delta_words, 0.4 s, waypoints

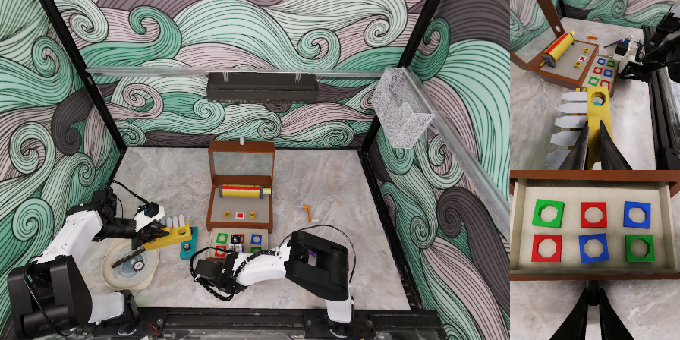R -52 879 333, 2 86 52, 100 -1 -2, 14. L -271 744 396, 79 57 24, 29 -1 -96, 14. Camera 900, 1 75 66, 100 -1 0

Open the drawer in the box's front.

R right 1 up 1 near 6 tipnear 1 tipleft 1 close 7 L right 0 close 14
